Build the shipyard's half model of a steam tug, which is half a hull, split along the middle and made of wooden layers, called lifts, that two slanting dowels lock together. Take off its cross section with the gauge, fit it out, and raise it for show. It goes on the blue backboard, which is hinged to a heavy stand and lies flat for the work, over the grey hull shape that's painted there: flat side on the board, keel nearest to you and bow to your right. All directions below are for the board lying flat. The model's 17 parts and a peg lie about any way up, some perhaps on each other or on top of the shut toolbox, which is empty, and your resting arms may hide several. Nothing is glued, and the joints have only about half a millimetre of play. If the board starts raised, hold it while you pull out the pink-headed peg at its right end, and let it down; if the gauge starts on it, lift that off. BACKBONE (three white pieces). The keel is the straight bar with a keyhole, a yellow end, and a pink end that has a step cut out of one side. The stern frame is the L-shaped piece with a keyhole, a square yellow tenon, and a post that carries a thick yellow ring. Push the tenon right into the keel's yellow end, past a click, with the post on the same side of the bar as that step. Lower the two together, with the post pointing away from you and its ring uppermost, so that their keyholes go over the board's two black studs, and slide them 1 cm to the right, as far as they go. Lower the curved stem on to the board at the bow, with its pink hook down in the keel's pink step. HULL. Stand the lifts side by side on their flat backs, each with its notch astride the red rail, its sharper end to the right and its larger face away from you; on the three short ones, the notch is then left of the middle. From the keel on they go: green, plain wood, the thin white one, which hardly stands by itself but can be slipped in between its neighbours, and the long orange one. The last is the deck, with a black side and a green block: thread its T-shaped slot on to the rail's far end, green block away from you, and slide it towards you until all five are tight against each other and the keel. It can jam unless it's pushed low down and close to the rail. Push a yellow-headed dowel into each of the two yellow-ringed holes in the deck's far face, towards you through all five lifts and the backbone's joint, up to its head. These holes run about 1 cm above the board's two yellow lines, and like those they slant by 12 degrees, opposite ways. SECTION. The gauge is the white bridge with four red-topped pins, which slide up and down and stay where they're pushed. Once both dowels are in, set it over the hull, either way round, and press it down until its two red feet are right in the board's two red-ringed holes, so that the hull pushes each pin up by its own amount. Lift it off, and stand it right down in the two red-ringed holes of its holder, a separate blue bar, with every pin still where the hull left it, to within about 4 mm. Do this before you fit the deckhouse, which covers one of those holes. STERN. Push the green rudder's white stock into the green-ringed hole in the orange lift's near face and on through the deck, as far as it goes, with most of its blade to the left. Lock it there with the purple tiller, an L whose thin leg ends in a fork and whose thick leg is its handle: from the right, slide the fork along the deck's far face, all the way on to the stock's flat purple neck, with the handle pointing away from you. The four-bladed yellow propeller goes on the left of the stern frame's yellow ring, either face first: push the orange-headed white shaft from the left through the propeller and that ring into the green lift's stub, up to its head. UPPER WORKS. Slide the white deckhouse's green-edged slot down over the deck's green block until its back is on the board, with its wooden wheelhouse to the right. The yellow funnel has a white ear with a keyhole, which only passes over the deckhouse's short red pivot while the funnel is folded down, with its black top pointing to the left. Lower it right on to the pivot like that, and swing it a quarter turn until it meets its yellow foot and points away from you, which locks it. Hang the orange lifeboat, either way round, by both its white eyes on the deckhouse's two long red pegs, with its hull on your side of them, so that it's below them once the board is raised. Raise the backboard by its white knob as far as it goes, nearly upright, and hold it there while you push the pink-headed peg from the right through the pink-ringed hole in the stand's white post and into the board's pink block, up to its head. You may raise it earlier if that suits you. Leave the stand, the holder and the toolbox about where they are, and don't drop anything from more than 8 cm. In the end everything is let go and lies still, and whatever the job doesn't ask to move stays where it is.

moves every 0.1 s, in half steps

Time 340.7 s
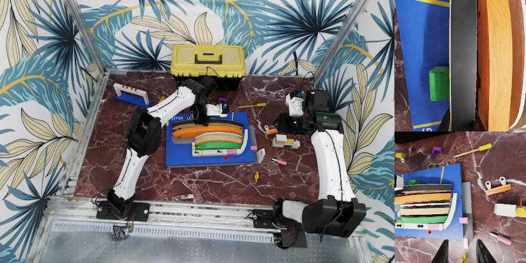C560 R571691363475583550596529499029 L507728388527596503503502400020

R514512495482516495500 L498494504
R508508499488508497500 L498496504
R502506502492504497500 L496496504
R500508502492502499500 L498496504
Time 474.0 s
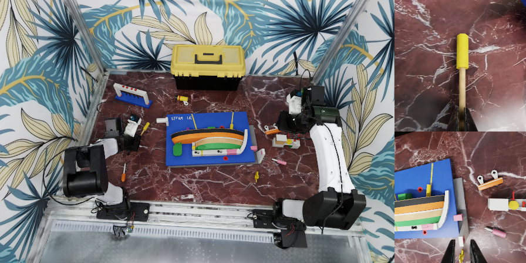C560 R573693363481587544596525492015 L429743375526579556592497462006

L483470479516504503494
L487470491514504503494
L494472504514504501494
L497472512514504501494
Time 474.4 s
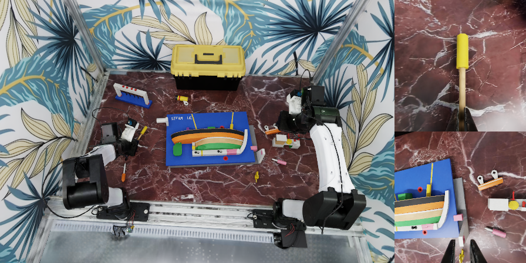C560 R573693363481587544596525492015 L427743371525578557592498461006

L497472518514504501494
L497472520514504501494
L497472520514502501494
L495472520514502501494
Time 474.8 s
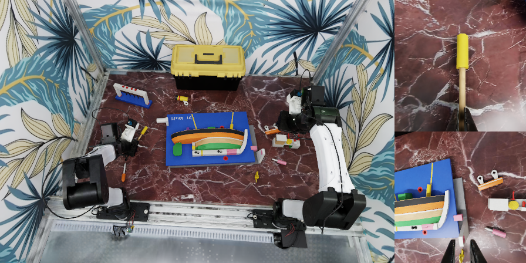C560 R573693363481587544596525492015 L427742371526578557592499460006

L495474520512502501494
L497478518510502501494
L499482516508500499494
L497484516508500499494
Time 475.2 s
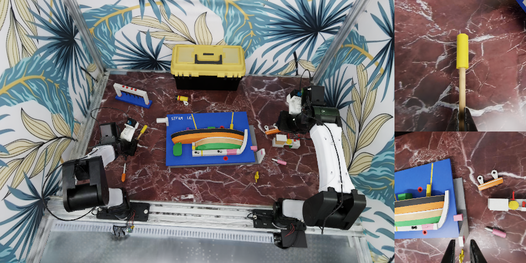C560 R573693363481587544596525492015 L427741371526576559591500459006

L497486514506500500494
L497490510
L500496504
hold
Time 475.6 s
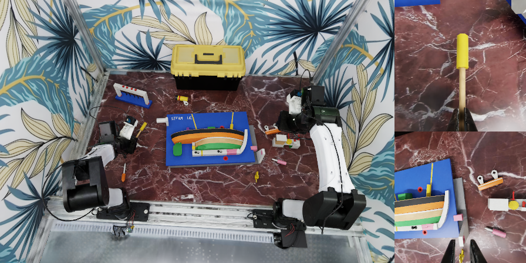C560 R573693363481587544596525492015 L427739373527575561591501459006

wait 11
L500508498
L500514498
L498520498
L500526496
L500532494
L500528494
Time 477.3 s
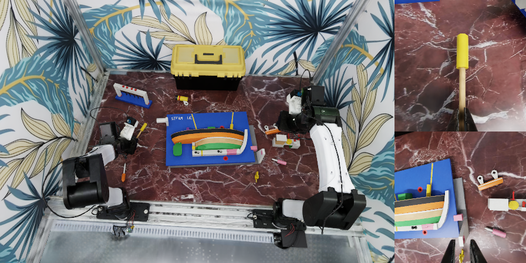C560 R573693363481587544596525492015 L427741373527575561591501459006

L500526496
L500526496
L500524494
L500522494
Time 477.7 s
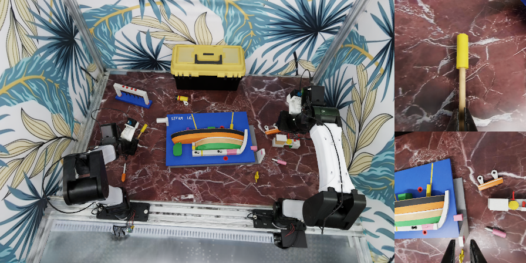C560 R573693363481587544596525492015 L427743374527575561591501459006

L500520496
L500524496
L500528494
L499524492
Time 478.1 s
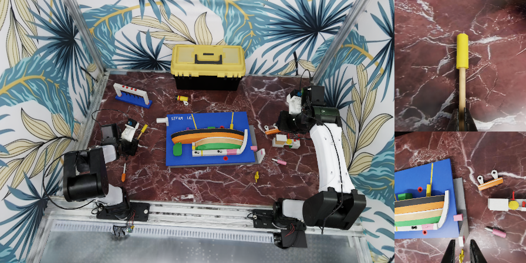C560 R573693363481587544596525492015 L427745374527575561591501459006

L500518494
L500512494
L500512494
L499514492
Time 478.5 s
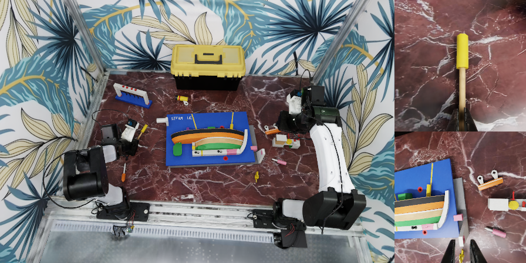C560 R573693363481587544596525492015 L427745374527574561591501459006

L501514492
L499512492
L499512492
L501512490
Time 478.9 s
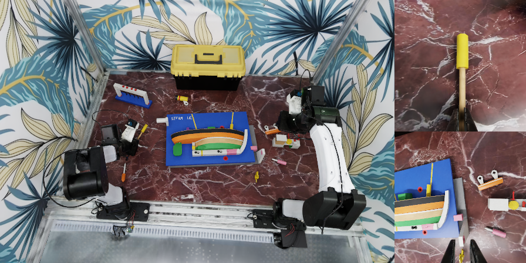C560 R573693363481587544596525492015 L427745374527573562591501459006

L499512490
L500500500500500500494
hold
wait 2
L500500500500500500514
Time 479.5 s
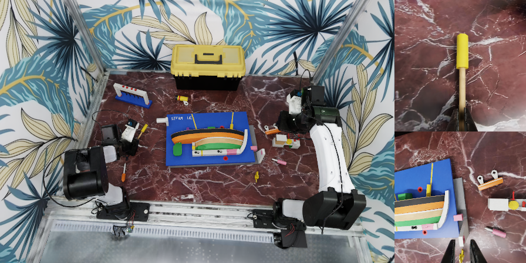C560 R573693363481587544596525492015 L427745374527573563591502459007

L500500500500500500513
L500500500500500500510
hold
hold
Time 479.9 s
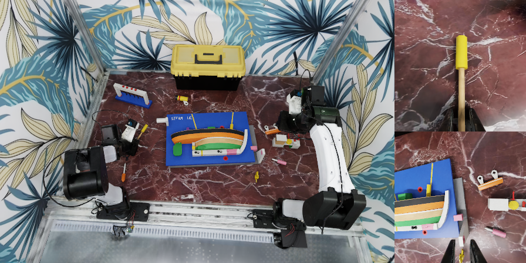C560 R573693363481587544596525492015 L427745374527573563591501459018

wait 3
L495490490
L491478481
L486464469
L484452465
L494442476494504502500
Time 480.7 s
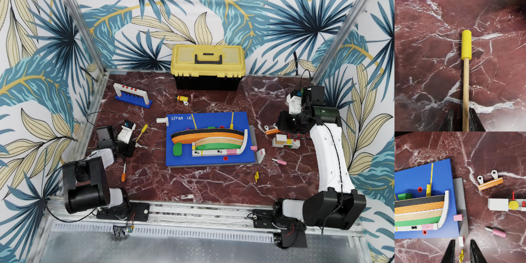C560 R573693363481587544596525492015 L424741370524574563592502462018

L505440486484504505500
L524446531467504512500
L537454570455502519500
L539472578451500521500
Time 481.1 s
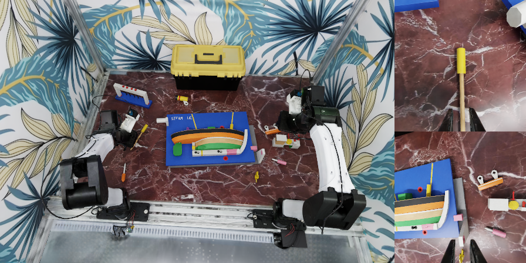C560 R573693363481587544596525492015 L428733378523584550590502456018

L526488562449492521500
L512492533457488519500
L508488526465488516500
L505488510475492512500
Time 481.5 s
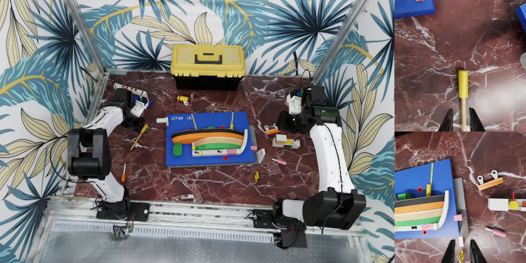C560 R573693363481587544596525492015 L432732387513594532590502457018

L504488506482494507500
L502490498490494505500
L502488500496496502500
L504488504
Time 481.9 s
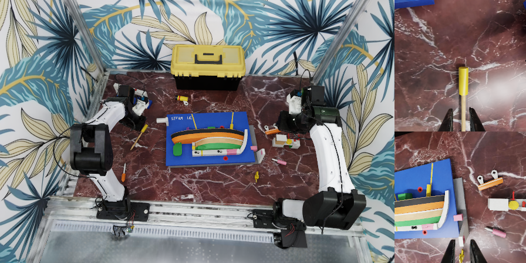C560 R573693363481587544596525492015 L431733386510596526591501458018

L505486508
L507484510
L507484510
L505486510
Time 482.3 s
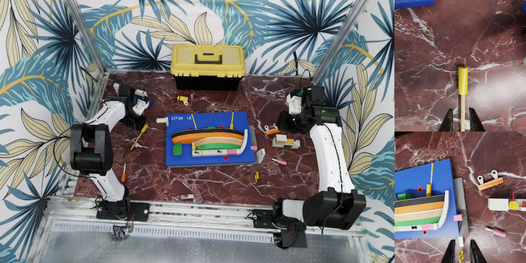C560 R573693363481587544596525492015 L432732387510596526591502459018

L503490508
L500494504
L500496502
hold
hold
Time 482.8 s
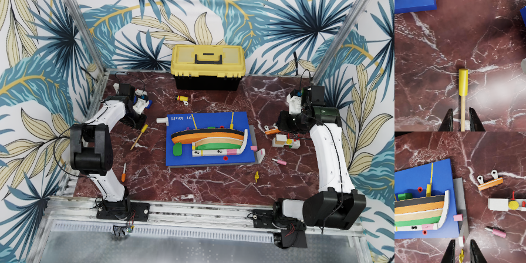C560 R573693363481587544596525492015 L432731387510596526591502459018

L504508504500500500512
L507518508500500500512
L507528512500500500507
L507536516
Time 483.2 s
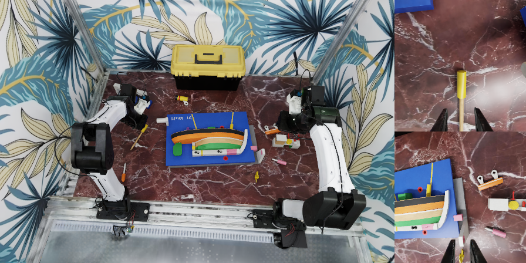C560 R573693363481587544596525492015 L433733388510596526591501459029

L507538516
L507540516
L507540512
L505542508
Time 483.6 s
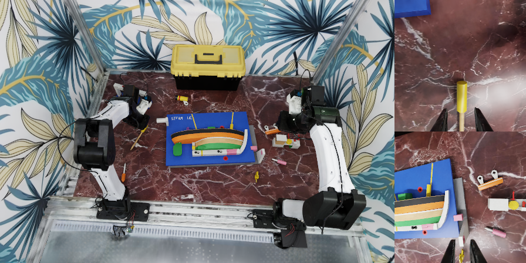C560 R573693363481587544596525492015 L434737390510596527591502459029

L502540504
L502532502
L500530500
L502530500
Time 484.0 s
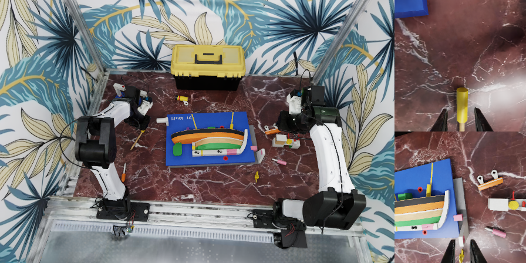C560 R573693363481587544596525492015 L434740391510596527591502459029

L502534500
L502536498
L500532496
L500526494
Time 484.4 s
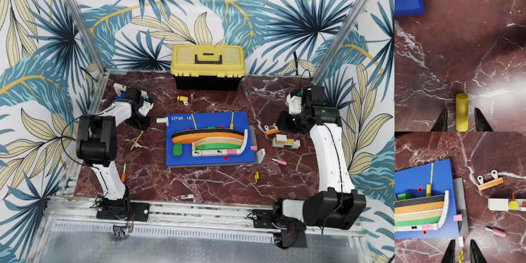C560 R573693363481587544596525492015 L435742392510596527591502459029

L500520494
L500518494
L499518492
L499518492
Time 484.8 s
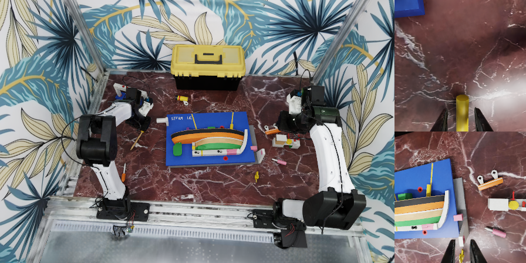C560 R573693363481587544596525492015 L435743392510596527591502459029

L499516492
L500510496
hold
hold
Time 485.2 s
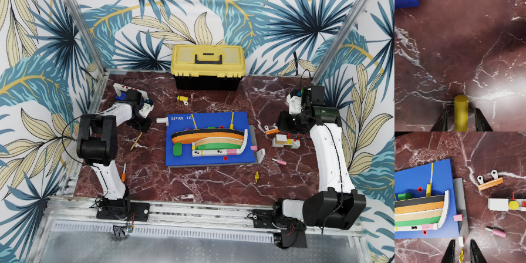C560 R573693363481587544596525492015 L435744391510596527591502459029

hold
L500500500500500500470
L500500498498500500470
L500500498500500500487
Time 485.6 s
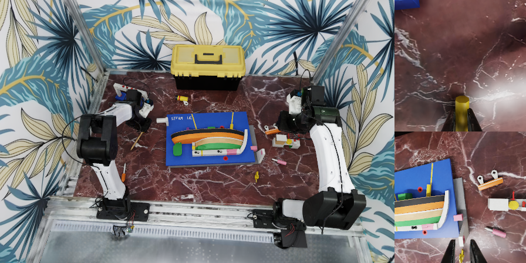C560 R573693363481587544596525492015 L435744391510596527591502459013

L500500498500500500487
L500500498500500500487
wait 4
L502474500
L502446502
L524414533496490500490
L545382569498480498490
L572366594500470498490
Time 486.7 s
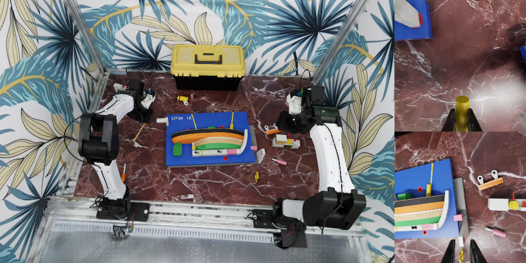C560 R573693363481587544596525492015 L440731400510595529593502463013

L581388577490460499490
L593424542480450501490
L600440524476442502490
L611482511480438503490
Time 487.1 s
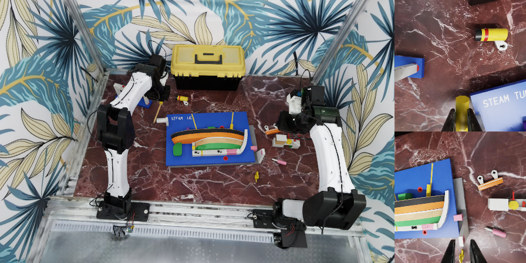C560 R573693363481587544596525492015 L460717414507595530598499480013

L615518507484434503490
L610564497486434505490
L606588497490434505490
L583586489496442504490
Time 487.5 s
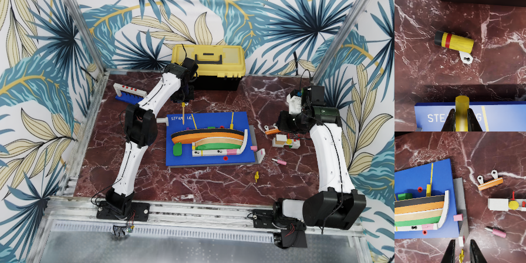C560 R573693363481587544596525492015 L483727414499597525600500506013

L567572484502448502490
L533538484506462502490
L510518493508474501490
L494508502508484501490
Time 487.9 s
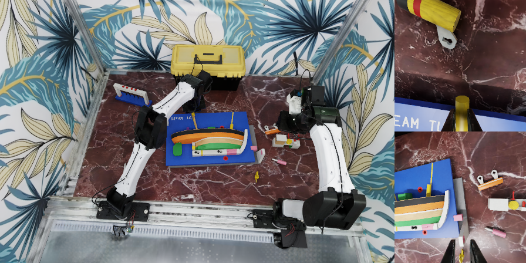C560 R573693363481587544596525492015 L491736409494597523598501521013

L491490509508490501490
L491488511506494502490
L489488511506494502490
L489488511506496502490
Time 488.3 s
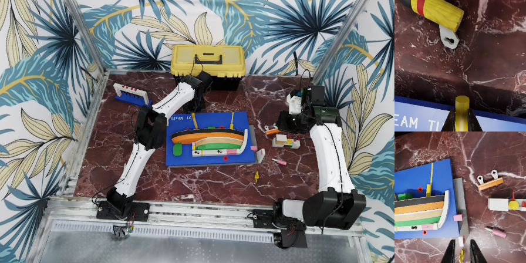C560 R573693363481587544596525492015 L491736409494597524597501523013

L489488511506496502490
L491488509
L492488507
L492488505
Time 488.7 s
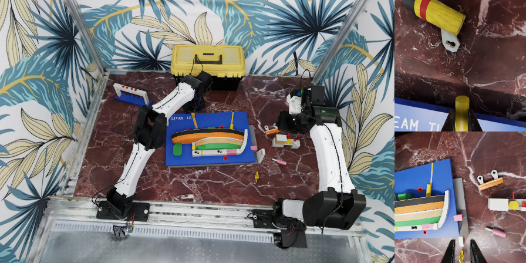C560 R573693363481587544596525492015 L490736410493596526597501524013

L494488502
L496488502
L496488502
L498490500
